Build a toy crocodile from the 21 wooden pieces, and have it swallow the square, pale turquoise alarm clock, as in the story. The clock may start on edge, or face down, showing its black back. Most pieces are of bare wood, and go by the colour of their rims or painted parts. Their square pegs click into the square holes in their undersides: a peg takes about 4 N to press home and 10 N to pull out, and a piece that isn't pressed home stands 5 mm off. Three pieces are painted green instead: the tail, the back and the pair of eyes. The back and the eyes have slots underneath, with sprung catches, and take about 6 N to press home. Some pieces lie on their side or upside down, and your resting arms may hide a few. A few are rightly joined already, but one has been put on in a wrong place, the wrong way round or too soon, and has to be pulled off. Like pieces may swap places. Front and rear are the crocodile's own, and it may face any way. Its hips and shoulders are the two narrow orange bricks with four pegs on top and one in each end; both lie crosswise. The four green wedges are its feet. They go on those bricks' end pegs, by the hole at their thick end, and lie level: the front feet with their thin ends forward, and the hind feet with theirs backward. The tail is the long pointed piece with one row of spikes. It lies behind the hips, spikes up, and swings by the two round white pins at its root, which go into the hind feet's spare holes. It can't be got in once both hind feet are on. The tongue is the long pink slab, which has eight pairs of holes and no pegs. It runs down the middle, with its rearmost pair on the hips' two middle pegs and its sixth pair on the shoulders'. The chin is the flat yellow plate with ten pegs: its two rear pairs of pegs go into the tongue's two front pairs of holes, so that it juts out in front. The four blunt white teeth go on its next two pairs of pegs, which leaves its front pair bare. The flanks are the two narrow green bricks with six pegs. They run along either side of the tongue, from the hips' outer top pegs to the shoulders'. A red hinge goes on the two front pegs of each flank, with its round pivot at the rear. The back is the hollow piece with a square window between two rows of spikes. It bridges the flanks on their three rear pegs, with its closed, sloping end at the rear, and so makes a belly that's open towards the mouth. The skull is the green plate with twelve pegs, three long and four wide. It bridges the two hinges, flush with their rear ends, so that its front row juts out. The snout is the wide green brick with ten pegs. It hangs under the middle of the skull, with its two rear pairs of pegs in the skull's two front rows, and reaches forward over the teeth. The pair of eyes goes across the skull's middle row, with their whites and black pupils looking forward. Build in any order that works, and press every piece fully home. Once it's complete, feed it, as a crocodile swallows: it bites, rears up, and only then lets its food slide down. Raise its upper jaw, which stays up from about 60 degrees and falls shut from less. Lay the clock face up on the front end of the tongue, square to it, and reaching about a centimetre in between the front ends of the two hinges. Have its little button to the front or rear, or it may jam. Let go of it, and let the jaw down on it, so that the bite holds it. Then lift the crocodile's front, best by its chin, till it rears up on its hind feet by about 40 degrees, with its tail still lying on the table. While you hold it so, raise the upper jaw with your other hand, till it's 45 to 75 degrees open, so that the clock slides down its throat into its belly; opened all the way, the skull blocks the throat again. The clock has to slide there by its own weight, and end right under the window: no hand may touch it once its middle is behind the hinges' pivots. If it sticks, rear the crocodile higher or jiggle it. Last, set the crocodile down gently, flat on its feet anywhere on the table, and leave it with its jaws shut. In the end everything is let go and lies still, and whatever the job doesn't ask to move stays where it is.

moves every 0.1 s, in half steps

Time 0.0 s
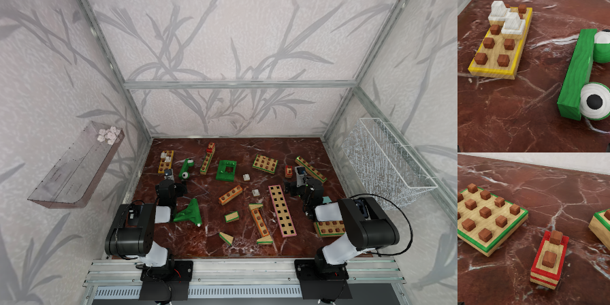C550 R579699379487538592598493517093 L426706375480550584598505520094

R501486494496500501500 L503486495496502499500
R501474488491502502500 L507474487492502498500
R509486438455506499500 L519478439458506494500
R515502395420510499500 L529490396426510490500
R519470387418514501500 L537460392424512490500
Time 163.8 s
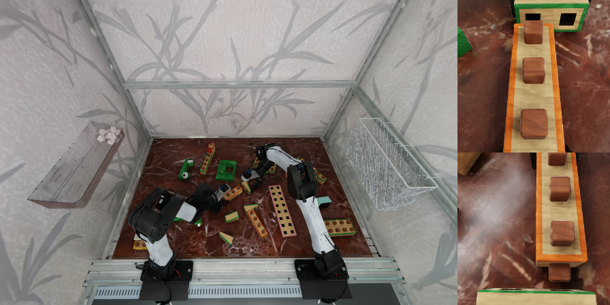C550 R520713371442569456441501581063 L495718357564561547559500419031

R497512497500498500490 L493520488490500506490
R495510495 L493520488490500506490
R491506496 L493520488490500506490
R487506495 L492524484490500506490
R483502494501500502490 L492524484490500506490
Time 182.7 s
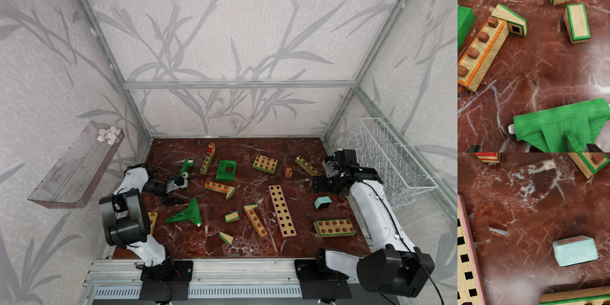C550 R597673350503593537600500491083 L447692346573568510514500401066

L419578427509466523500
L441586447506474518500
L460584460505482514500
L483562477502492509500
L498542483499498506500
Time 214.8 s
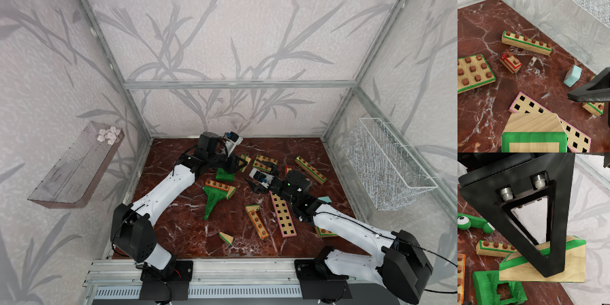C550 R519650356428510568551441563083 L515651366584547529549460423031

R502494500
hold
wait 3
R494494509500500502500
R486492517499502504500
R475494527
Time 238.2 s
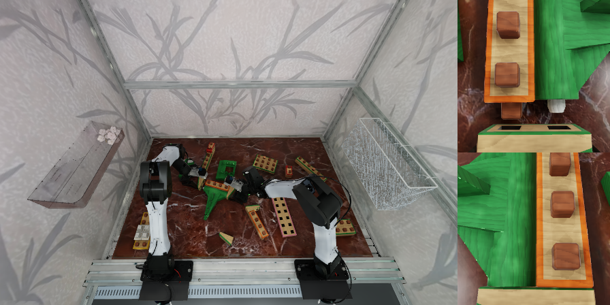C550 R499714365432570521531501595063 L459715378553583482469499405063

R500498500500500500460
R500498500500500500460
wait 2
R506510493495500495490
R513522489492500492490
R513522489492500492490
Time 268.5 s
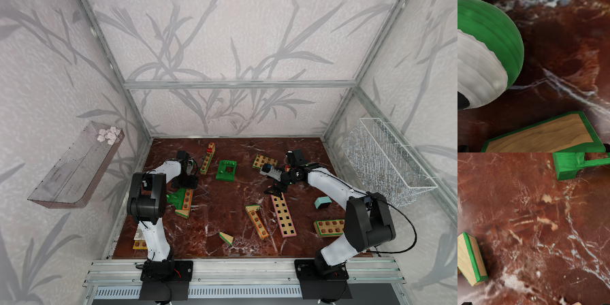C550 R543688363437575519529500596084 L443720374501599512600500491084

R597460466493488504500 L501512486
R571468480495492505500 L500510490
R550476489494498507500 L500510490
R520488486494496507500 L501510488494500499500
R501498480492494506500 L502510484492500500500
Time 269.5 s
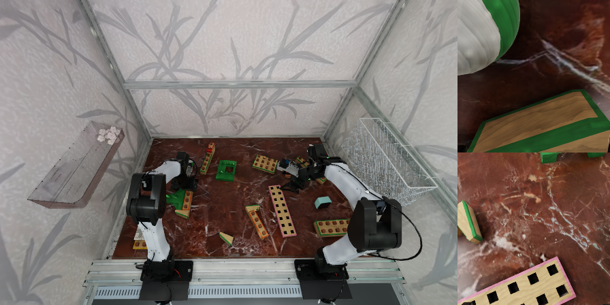C550 R557682363436574520529499596084 L443718370501600506600499491084

R495504488493498504500 L500416508506498499500
R498506493 L500432516511498498500
R499506496 L500452518510498500500
R500506498 L499466514506500499500
R500506500 L499468512506500499500
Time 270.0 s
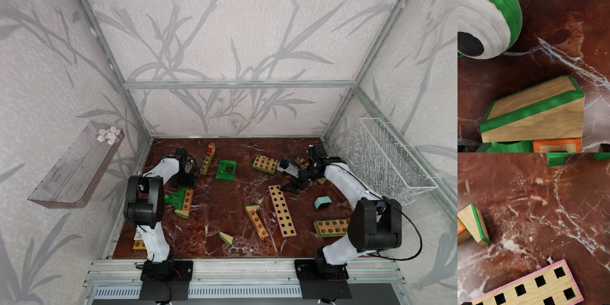C550 R556681362434573518529502596084 L443712370502600508600499491084

R502506500 L499468514506498499500
R500506500 L501470513506500499500
R502506500 L502468509506498501500
L501470502504496501500
L509462488498498501487
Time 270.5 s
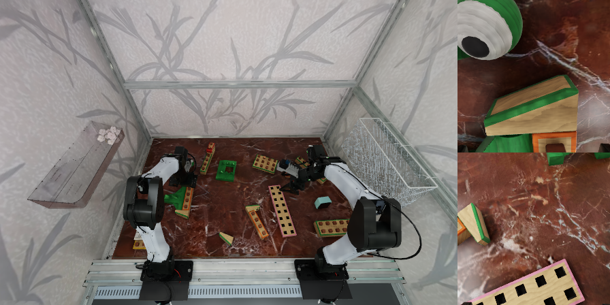C550 R556682362434573518529502596084 L443710370502600508600499491082

L518452476494498501487
L541436469494514499478
L556426462495528497485
L573436460494556490488
L580454458491580486495
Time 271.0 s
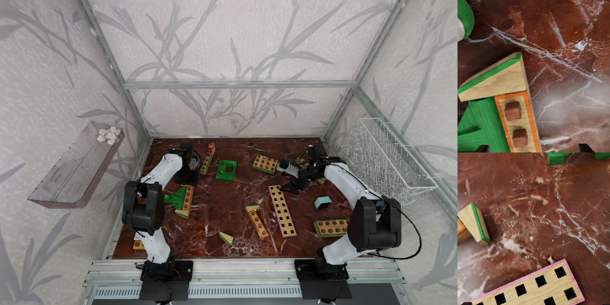C550 R556682362434573518529502596084 L453699366506600506597496475055

L584476452488596483500
L586486449486604480500
L589494447487606478500
L589500447487606476500
L587506445486604474500
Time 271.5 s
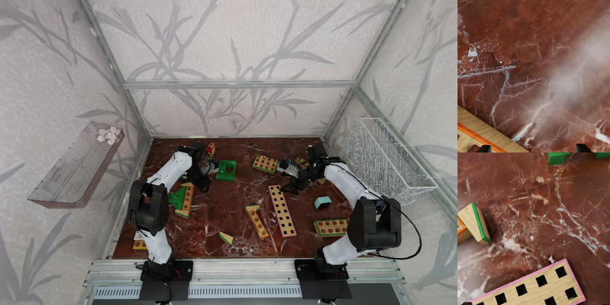C550 R556682362434573518529503596084 L469696359517598493563484424054

L587504445486602472500
L587502445487600468500
L587500445488598466500
L586500443488596464500
L586500441487596460500
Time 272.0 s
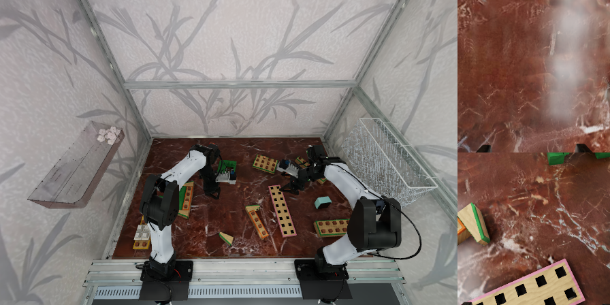C550 R556682362434573518529502596084 L486695351525594476504475403054

L585500438488594458500
L585498438486592455500
L583498438487588454500
L583496436485586451500
L582496435485582451500
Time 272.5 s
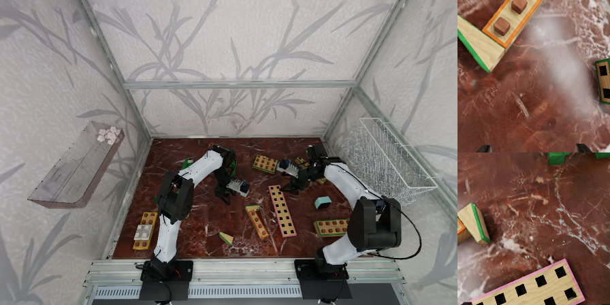C550 R556682362434573518529502596084 L503696343529586459446479419054

L580494435484580449500
L583496438483568453500
L584500442481558458500
L589518447484548463500
L592534450490542467500
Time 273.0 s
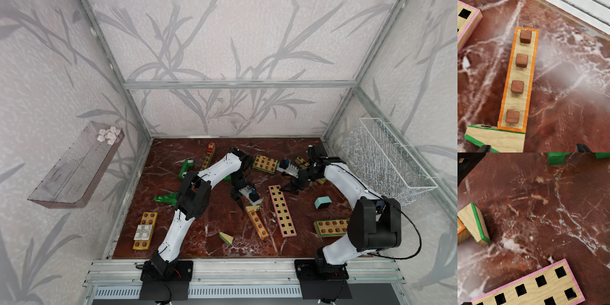C550 R556682362434573518529502596084 L521697336531577444414497449054

L576552450491528477500
L564562456491516486500
L536552463491508496500
L512546468487504503500
L500534475486500505500
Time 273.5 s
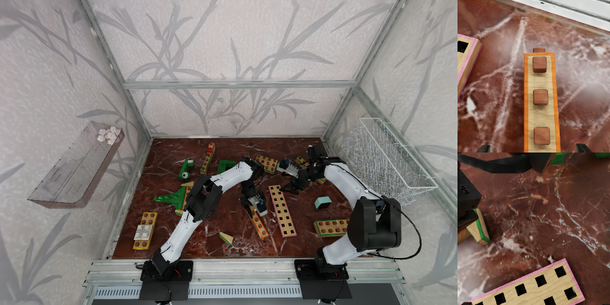C550 R556682362434573518529502596084 L530704330530575441409504459054

L496524481486498505500
L498518483486498505500
L498516483487498503500
L498514483487498503500
L498514483486498505500
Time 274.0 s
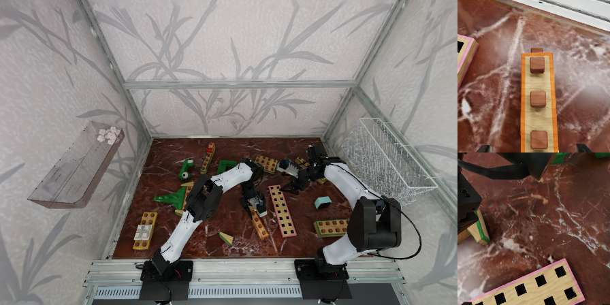C550 R556682362434573518529502596084 L530705329530574440409503459054

L499512487489498503500
L498510489491500504500
L498502491495500503500
L498498493
L497496495
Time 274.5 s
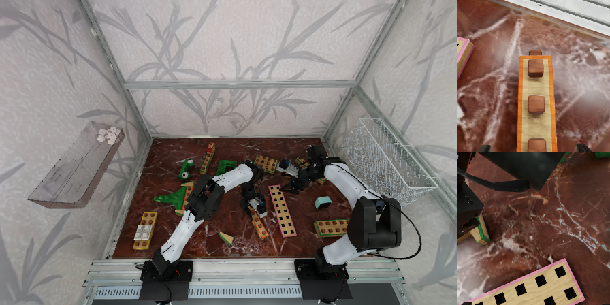C550 R556682362434573518529502596084 L530707328529572437409501458054

L497496497
L496496499
hold
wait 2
L507508504503500497500
L514520503506498493500
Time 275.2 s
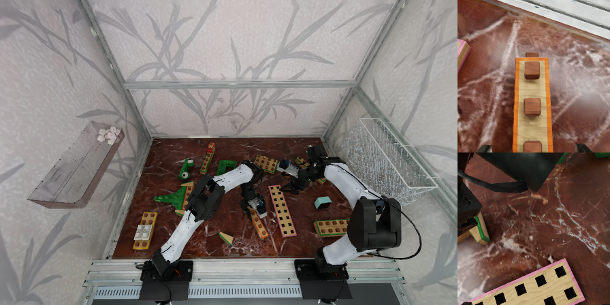C550 R556682362435573518529502596084 L529708327528572436409499459054

L517534498506498493500
L522544495506498493500
L524538495508500492500
L522534495506500493500
L515526496503500495500
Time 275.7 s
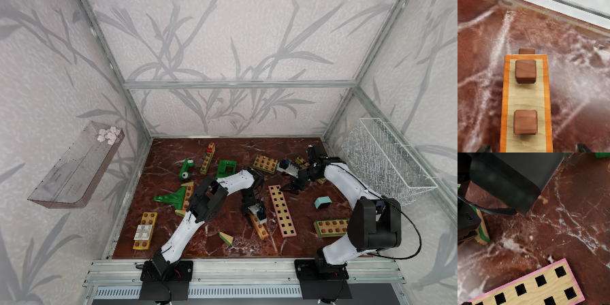C550 R556682362435573518529502596084 L530715324528572436409499459054

L509520496501500496500
L508516500
L508512502
L509508504
L509508504
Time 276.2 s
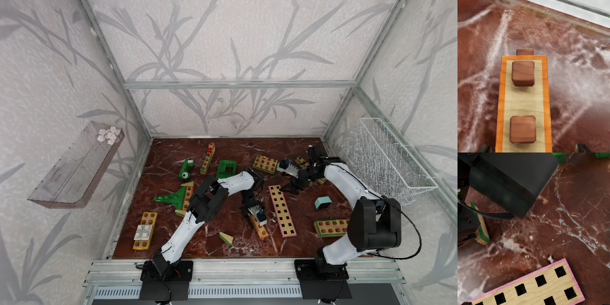C550 R556682362435573518529502596084 L530716323528572436409499459054

L509508504
L509508504
L507508504
L505508503
L504506501
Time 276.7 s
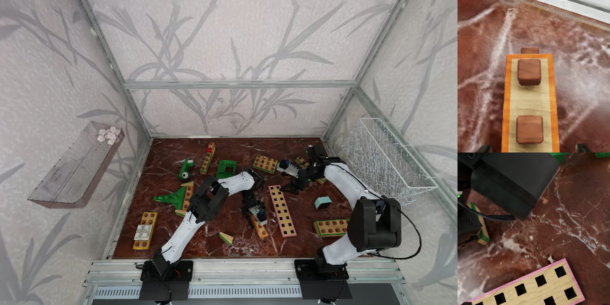C550 R556682362435573518529502596084 L531717324529572437409500459054

hold
hold
hold
L500498502502500500460
L500498502502500500460
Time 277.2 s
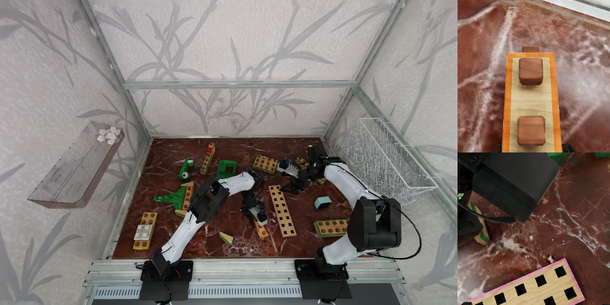C550 R556682362435573518529502596084 L531717324529572437409500459033

L500498502502500500465
L498498501502500500470
L498498501502500500470
L498498501502500500470
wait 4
L498490500
L498480500
L495464505500494500490
L491446510500486500490
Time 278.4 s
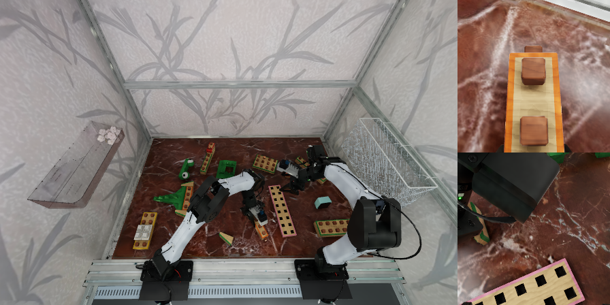C550 R556682362435573518529502596084 L531717324529572437409500458031

L479444534504464499490
L470448556511444497490
L449460582512424493490
L443472597514414491490
L437480598513412491490
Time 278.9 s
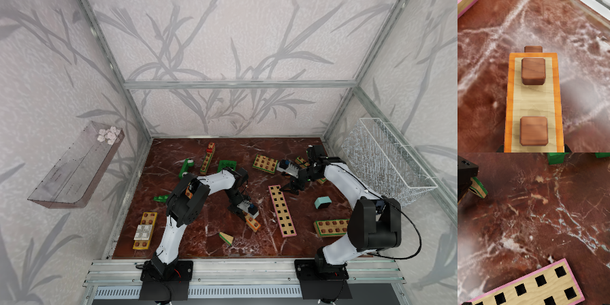C550 R556682362435573518529502596084 L518712330547575453431498427031

L437482592511414490490
L433480589509418488490
L429478590507418487490
L427480587510422486490
L426482583510426486490
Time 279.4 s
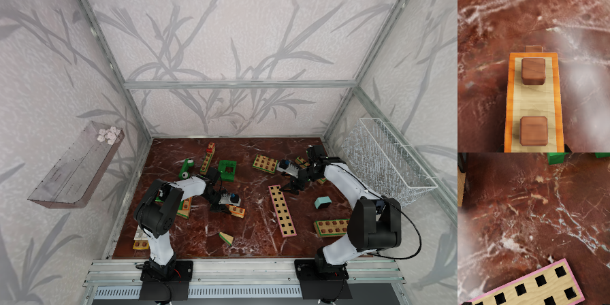C550 R556682362435573518529502596084 L499713340565574483478496403031

L440490568512444486490
L453498559513458489490
L477506544513478491490
L491514531512490495490
L500512525512496495490
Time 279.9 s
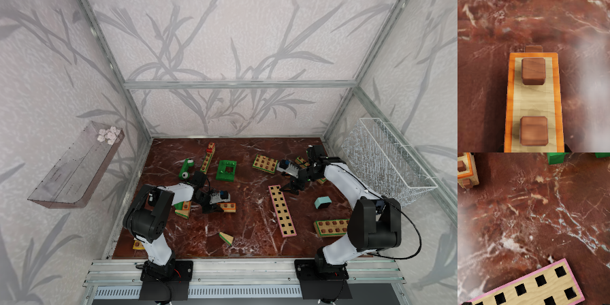C550 R556682362435573518529502596084 L491716344569572497499496400031

L500516518507498498490
L499514514
L499508514
L501500515
L499498514
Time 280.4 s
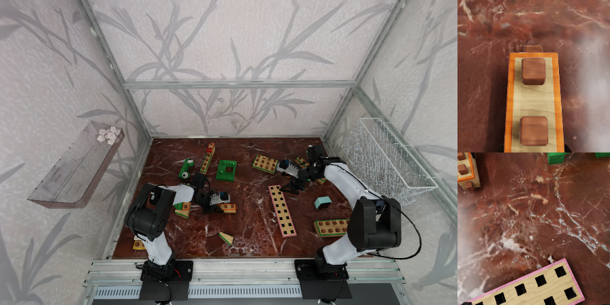C550 R556682362435573518529502596084 L491718344569572497499497400031

L499498514
L499498514
L499498514
L499498514
L499498514
L499498512
L500500510
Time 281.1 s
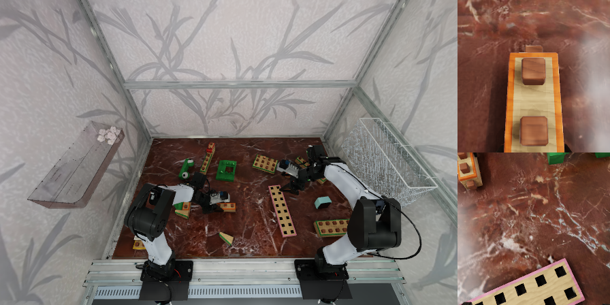C550 R556682362435573518529502596084 L491717345569572499500499400031

L501500506
L501500504
hold
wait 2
L500500498498500500522
L499502496499500498522
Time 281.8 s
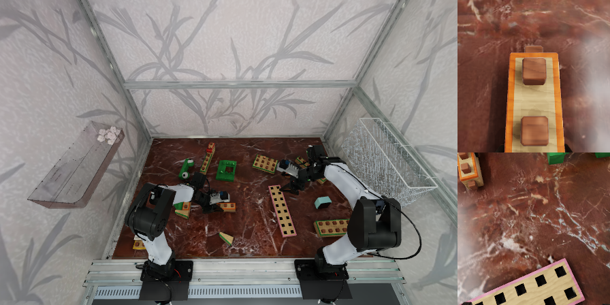C550 R556682362435573518529502596084 L491718345570572499500499400041

L495490495499500498520
L491478496
L480454481492502500500
L471430468487504501500
L472410464485502503517
